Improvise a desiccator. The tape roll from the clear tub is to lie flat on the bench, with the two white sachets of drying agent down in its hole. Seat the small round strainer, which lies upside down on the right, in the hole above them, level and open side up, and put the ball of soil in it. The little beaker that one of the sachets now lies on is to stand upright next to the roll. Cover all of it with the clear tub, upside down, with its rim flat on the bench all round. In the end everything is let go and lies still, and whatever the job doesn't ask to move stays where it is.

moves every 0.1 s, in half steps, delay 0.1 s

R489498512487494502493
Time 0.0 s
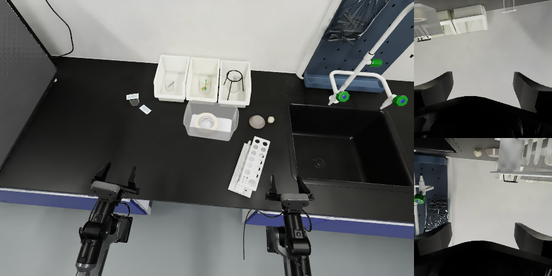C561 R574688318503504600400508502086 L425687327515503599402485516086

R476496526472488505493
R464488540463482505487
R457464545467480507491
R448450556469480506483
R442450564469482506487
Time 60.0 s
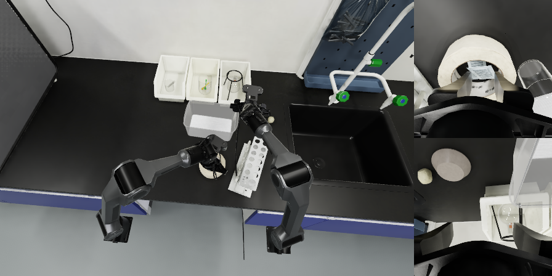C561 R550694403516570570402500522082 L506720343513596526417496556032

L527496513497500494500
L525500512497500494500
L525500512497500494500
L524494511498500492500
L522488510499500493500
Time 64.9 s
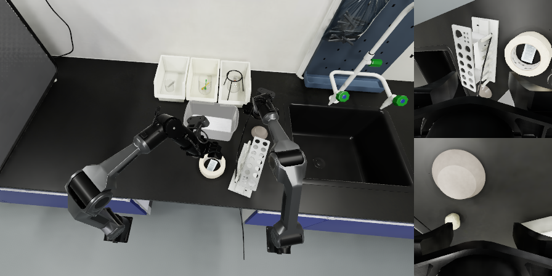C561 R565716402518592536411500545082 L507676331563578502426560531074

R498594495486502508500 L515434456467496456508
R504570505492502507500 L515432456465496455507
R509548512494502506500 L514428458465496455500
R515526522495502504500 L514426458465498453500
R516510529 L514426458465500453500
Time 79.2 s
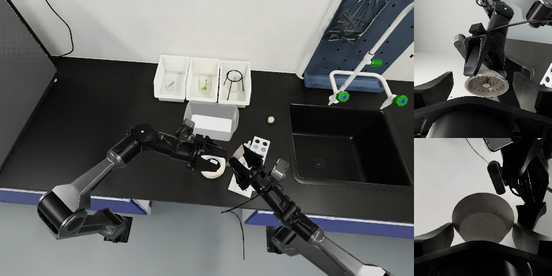C561 R523644320435466568453447429080 L513644312597520484479598494085

L534518517
L528514520
L526510524
L521508523
L517506523
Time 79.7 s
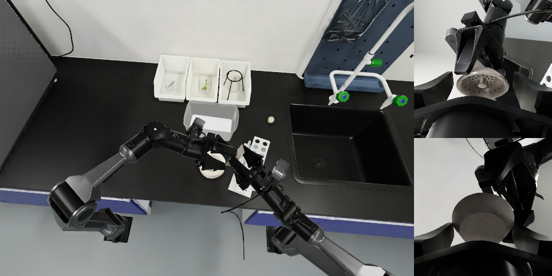C561 R523644320435466568453447429080 L519647315596522484477597493085

L512502516
L509502517
L507500516
L508502518
L506502517
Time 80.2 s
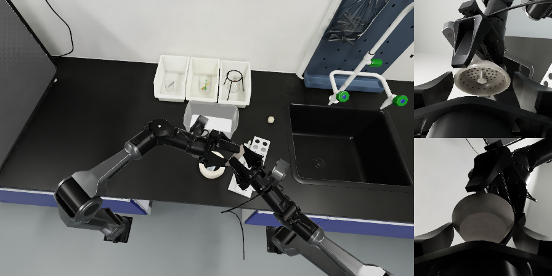C561 R523644320435466568453447429080 L522648318596522484477597493085

L504500514
L501498507
hold
hold
L500498500503500499495
L500498500503500499495
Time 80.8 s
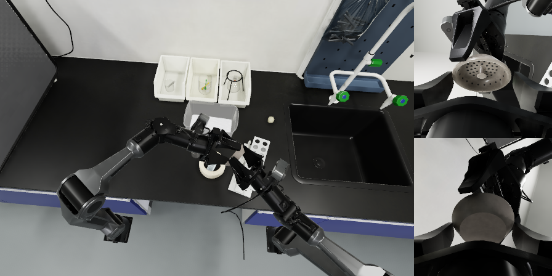C561 R523644320435466568453447429080 L522648320596522484477597493084

L500498500502500501490
L500500500502500501490
L500500500502500501490
L500500500500500500495
L500500500500500500495
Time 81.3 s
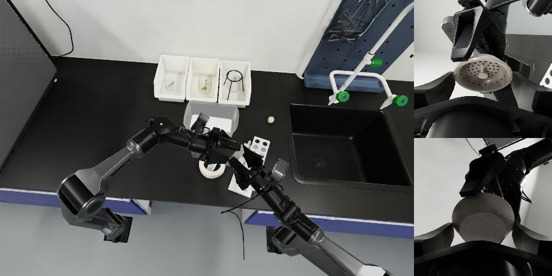C561 R523644320435467568453447429080 L522648320596522484477597494081

L500500500500500500495
L500500500500500500505
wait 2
R502502501500500500514
R503502499500500500506
R507506492
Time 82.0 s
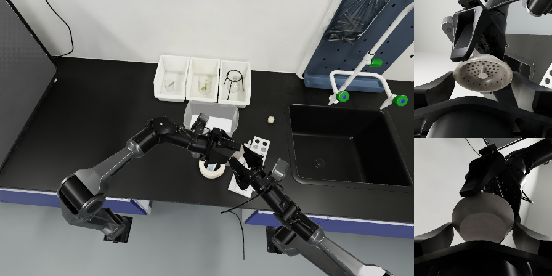C561 R523644320435467568453446430083 L522648320596522484477597494081

R512510486
R520522481
R526526473497500496500
R518524480
R517524482496500495500
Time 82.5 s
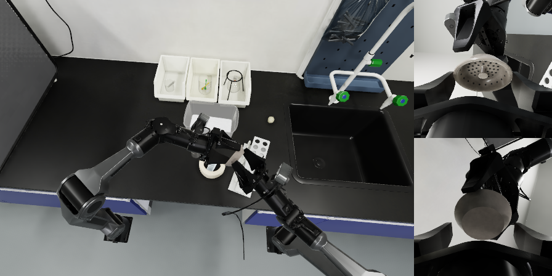C561 R526646318435466568454446429085 L522648320596522484476597494081

R516524484496502495500
R516526484496502495500
R514526487497502494500
R513524489
R510522490
